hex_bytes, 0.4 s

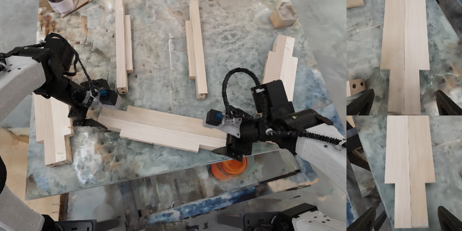R 140 636 188, -59 80 11, 20 1 98, 84. L -166 635 254, 60 79 -11, -20 1 -98, 85. Camera 723, 2 93 36, 100 -3 0

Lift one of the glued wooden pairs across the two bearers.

8077FC80080480A8001CE8067FD7FE80080080019B
